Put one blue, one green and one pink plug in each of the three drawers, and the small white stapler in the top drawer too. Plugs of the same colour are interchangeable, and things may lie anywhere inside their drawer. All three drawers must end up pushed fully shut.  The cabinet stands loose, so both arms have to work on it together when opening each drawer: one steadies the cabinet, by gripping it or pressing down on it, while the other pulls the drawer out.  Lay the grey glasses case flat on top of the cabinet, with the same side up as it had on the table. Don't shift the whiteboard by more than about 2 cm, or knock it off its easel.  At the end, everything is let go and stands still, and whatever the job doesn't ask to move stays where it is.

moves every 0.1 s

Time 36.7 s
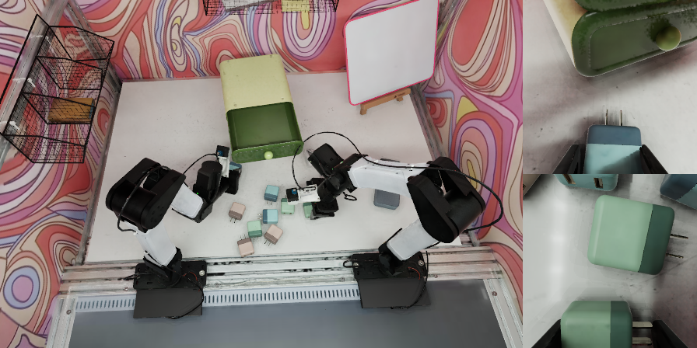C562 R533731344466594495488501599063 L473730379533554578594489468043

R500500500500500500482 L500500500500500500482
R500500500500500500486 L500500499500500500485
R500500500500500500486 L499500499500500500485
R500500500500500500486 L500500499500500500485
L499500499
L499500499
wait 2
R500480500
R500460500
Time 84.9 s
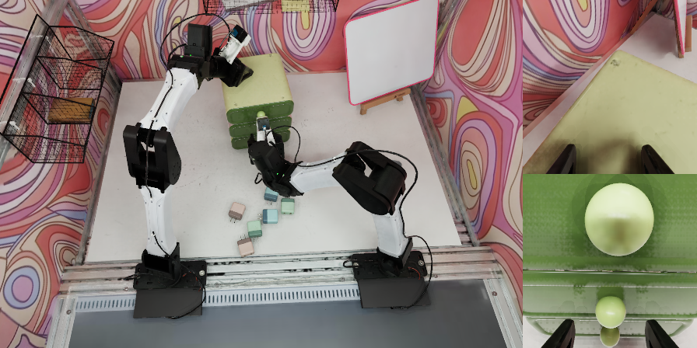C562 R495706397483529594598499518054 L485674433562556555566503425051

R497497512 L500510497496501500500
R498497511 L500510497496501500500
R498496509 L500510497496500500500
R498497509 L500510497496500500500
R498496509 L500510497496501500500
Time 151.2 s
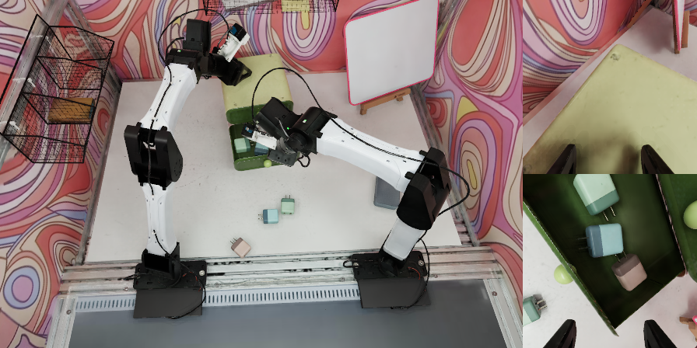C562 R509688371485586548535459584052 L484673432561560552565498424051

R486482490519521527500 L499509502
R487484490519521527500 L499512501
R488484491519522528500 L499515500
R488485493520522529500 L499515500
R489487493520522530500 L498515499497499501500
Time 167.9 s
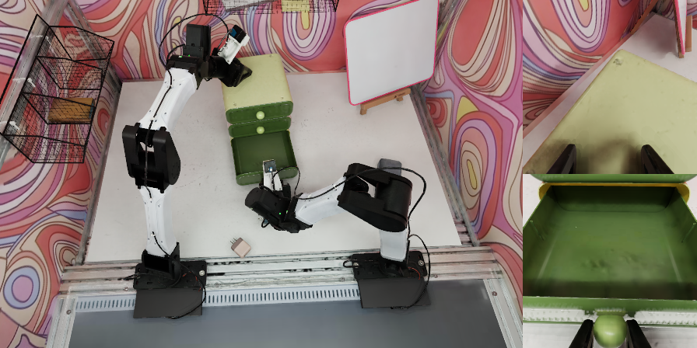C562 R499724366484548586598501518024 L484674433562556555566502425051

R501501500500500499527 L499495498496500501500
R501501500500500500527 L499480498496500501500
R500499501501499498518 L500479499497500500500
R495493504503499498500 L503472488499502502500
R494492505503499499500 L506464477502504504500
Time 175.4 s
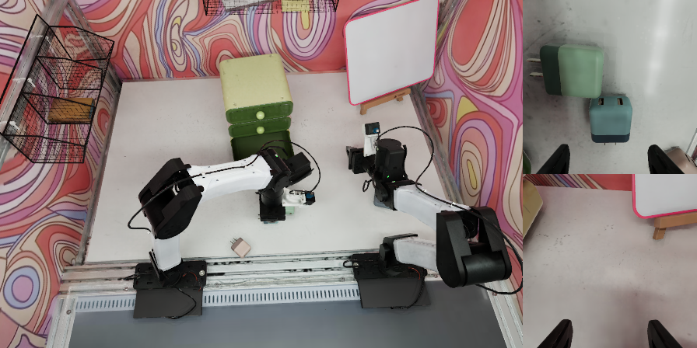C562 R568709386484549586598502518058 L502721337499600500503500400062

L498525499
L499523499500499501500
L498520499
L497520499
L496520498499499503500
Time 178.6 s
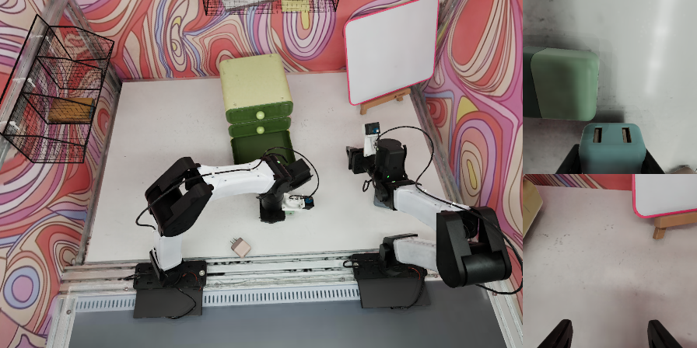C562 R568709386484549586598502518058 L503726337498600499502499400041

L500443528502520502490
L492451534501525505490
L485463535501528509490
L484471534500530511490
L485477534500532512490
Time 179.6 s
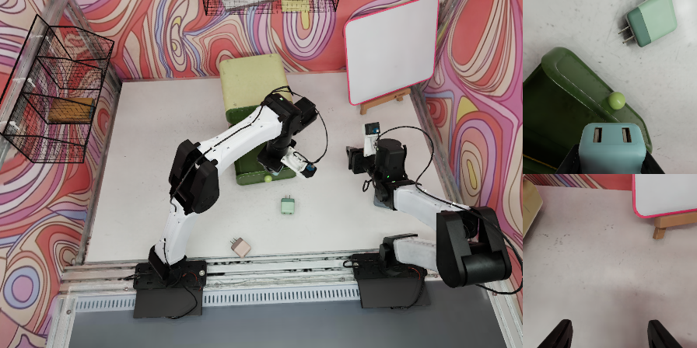C562 R568709386484549586598502518058 L504704365491599505446500416041

L488496532498533510490
L489499531497532510490
L490507526496532510490
L492513524495532510490
L493523515493529511490
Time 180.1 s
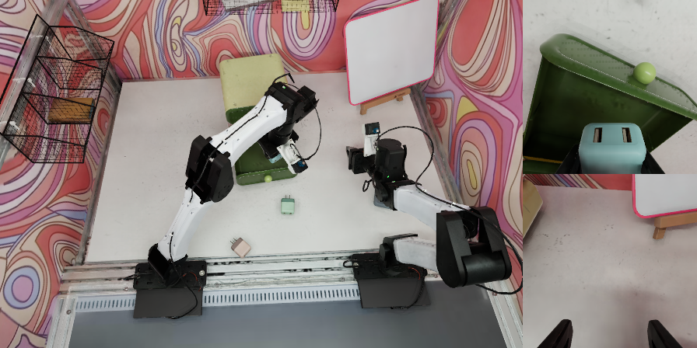C562 R568709386484549586598502518058 L504708379485599507418491444041

L495527509492526510490
L495526504492521509490
L495521502494514506490
L495514502497509503490
L496511503499506502490
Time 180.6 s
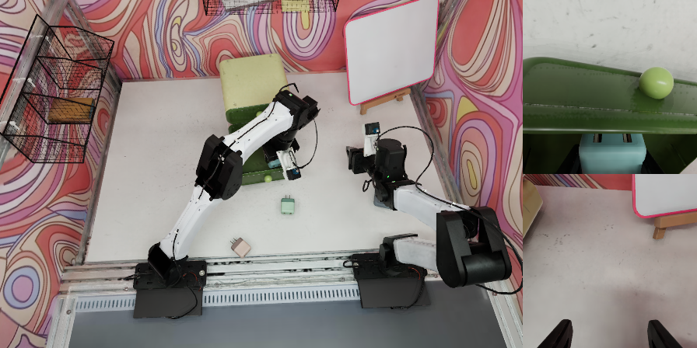C562 R568709386484549586598502518058 L504719379478598502410481462041

L495510502500504502490
L496507503
L496506503
L496503503
L497502503
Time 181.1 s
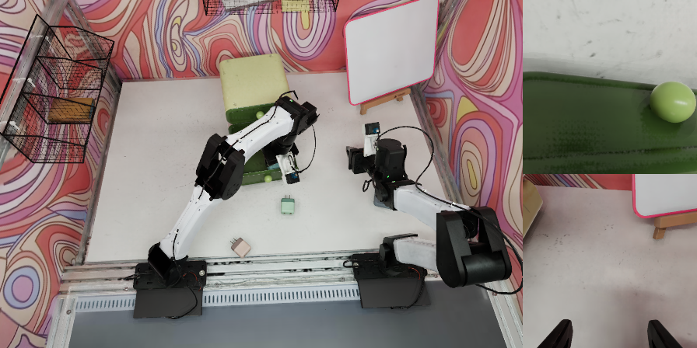C562 R568709386484549586598502518058 L503725379478597501409480463041

L496503502
L496499503
L496495503
L496493503
L495492502
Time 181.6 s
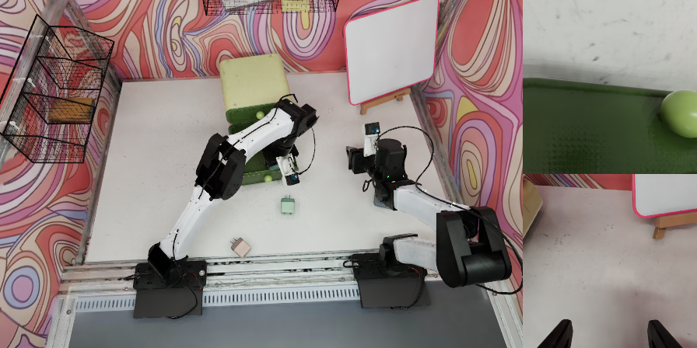C562 R568709386484549586598502518058 L504727380478598502409480463041

L495492501
L495492501
L495493501
L495493500
L496493500
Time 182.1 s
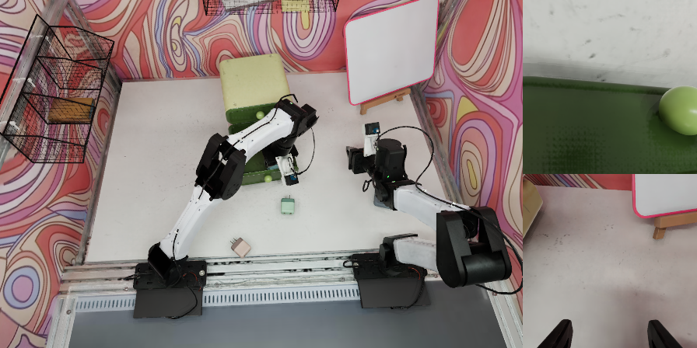C562 R568709386484549586598502518058 L503727380477597503409480464041

L497493500
L498493500
L499494500
L500495501
hold
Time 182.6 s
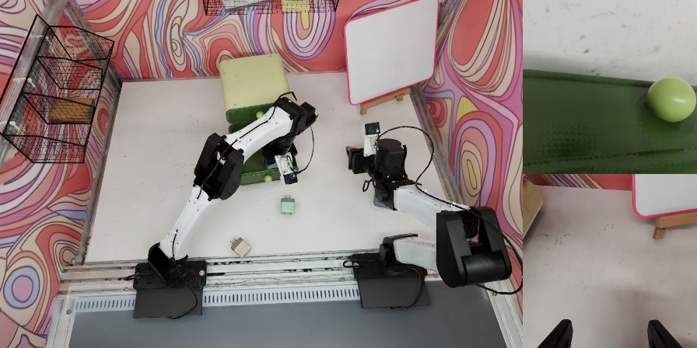C562 R568709386484549586598502518058 L502724380477597503409480464041

hold
L501502500
L501502500
L501502500
L501502500
L501502500
L501502500
hold
L501502500
L501502500500500500514
L501502500500500499511
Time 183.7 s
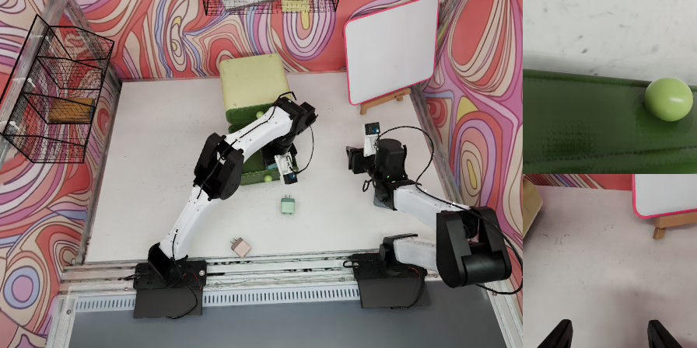C562 R568709386484549586598502518058 L502724380477597503409479464047

L501502500500500500508
hold
hold
hold
L501487500
L501472501
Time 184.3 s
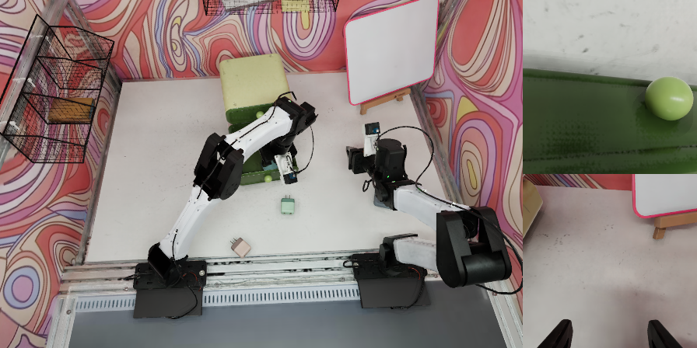C562 R568709386484549586598502518058 L503723380478597503409480464052

L502457494500501497500
L501453484499503497500
L501461463496505496506
L508458451496508492506
L515470445496509490514
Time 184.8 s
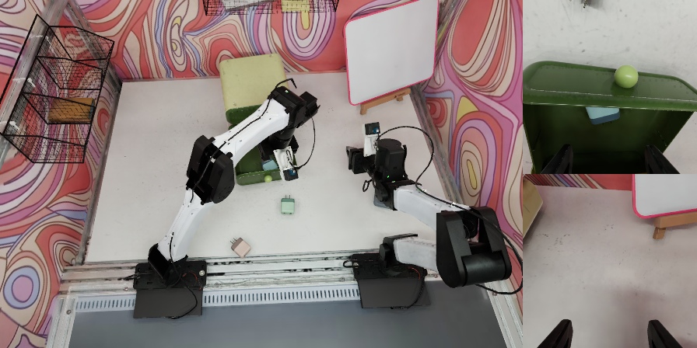C562 R568709386484549586598502518058 L503707373483598505407485467059

L523485447496509489511
L523501456496507491506
L524513462496506492500
L524515465497505491500
L523512467497504491500
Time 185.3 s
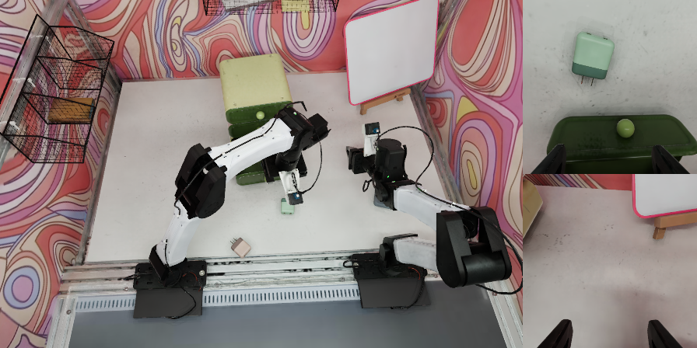C562 R568709386484549586598502518058 L509709355489599501403490479068

L521505476499502491500
L518506484499501491500
L513509489499500493500
L511511490499500494500
L511509490500500495500
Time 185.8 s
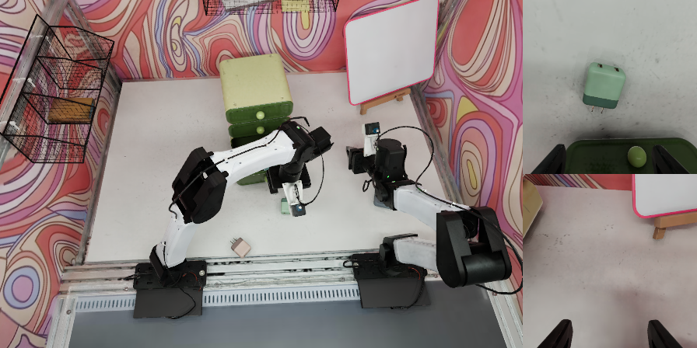C562 R568709386484549586598502518058 L513714350494600500402494481068

L511506490500501495500
L511503491500501495500
L510502492500500495500
L509503492499500495500
L508504492499500496500
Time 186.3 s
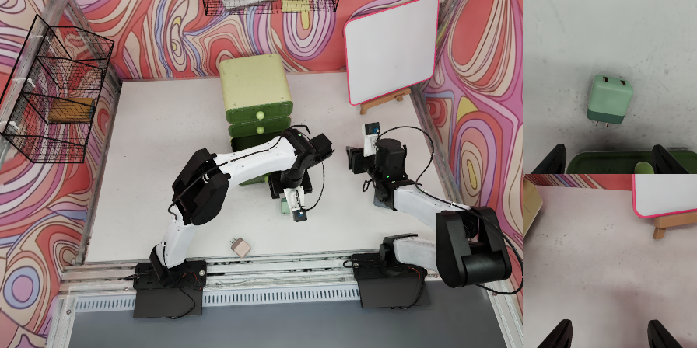C562 R568709386484549586598502518058 L514718348496600500402496482068

L508501493499500496500
L507499494499500496500
L506498494499500497500
L505497494
L505496494
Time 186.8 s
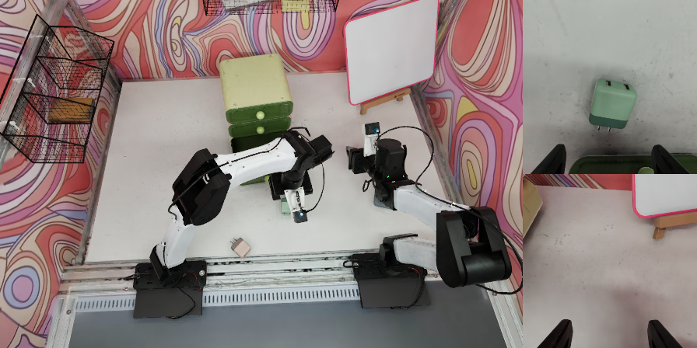C562 R568709386484549586598502518058 L515719348497600500402497482068

L505496494
L504496495
L503497497
hold
hold
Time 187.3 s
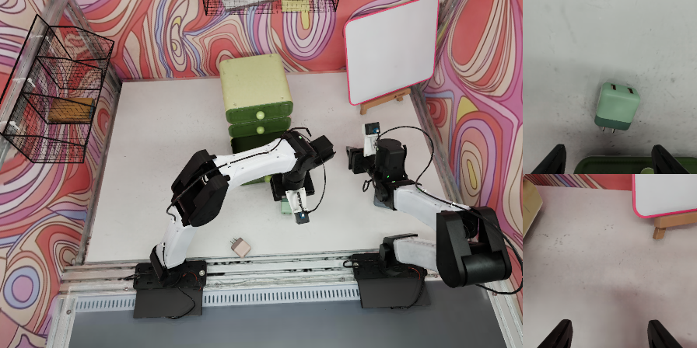C562 R568709386484549586598502518058 L516718347499600499402499482068

hold
hold
L498513499
L497522498
L497526497
L500522499
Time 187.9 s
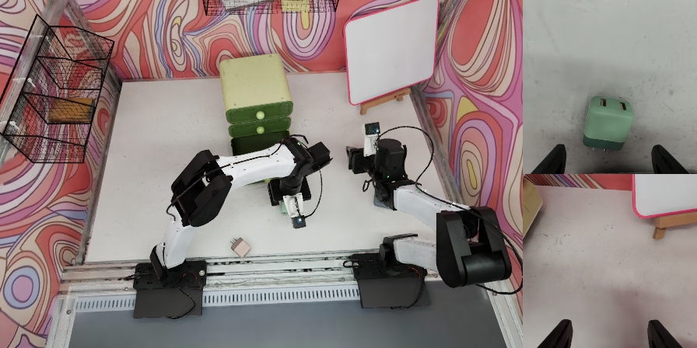C562 R568709386484549586598502518058 L514724345497600498402497482068

L503518501
L503515501
L503511501
L503510501
L502510501
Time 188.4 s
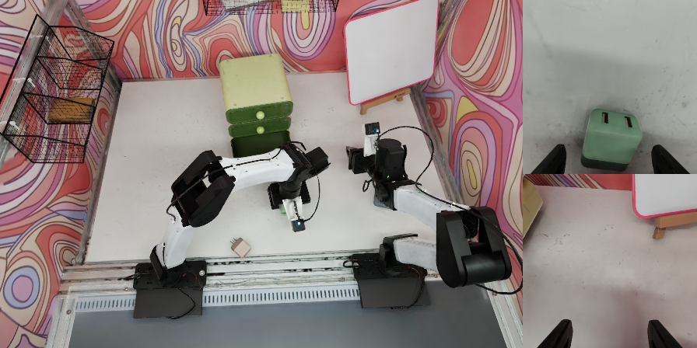C562 R568709386484549586598502518058 L514728345499600499402499482068

L500512500
L499513499
L499513499
L500510500
L500508500
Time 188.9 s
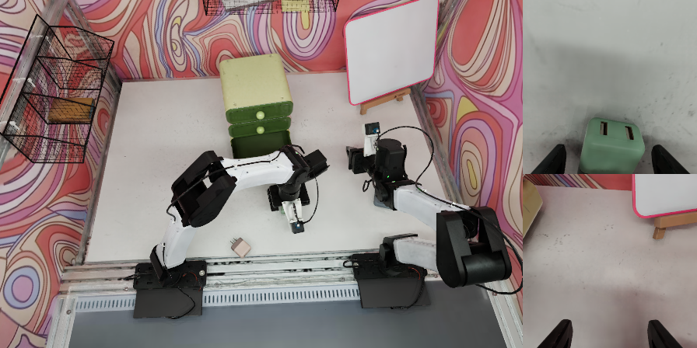C562 R568709386484549586598502518058 L514730345500600500402500482068

L500507500
L499507500
L499507500
L498507499
L498507499
L498506499
L498506500
L499505500
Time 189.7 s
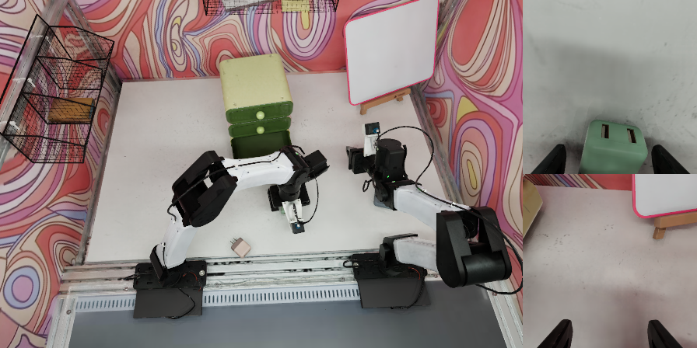C562 R568709386484549586598502518058 L514731345500600500402500482068

L499504500
hold
hold
hold
L500499500501500499460
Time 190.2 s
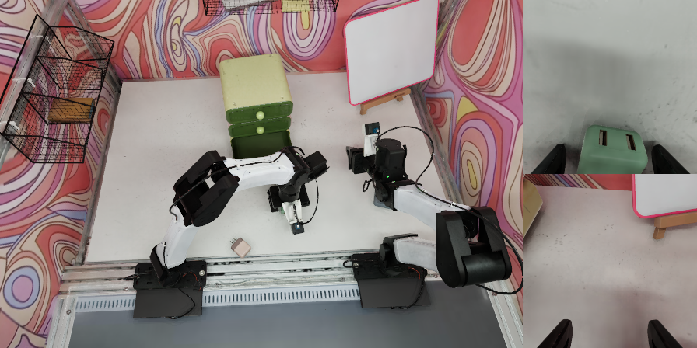C562 R568709386484549586598502518058 L514732345499600499402499482058

L500499501501500500460
L500499500501501500477
L500498500500500500486
L500498500500500500486
L500498500501500500486
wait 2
